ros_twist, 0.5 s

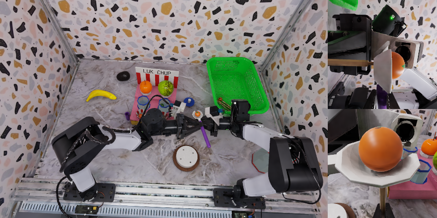R 274 -122 138, 10 97 -21, 99 -10 4, 4. L 224 -121 206, 11 -99 1, 2 1 100, 12. Camera -102 14 843, 53 0 -85, 4 -100 2

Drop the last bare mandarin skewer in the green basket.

right_twist: {linear: {x: -0.001, y: 0.000, z: -0.021}, angular: {x: 0.01, y: 0.02, z: -0.01}}
right_gripper: {position: 0.000}
left_twist: {linear: {x: 0.000, y: 0.000, z: 0.004}, angular: {x: -0.01, y: -0.02, z: 0.00}}
left_gripper: {position: 0.005}
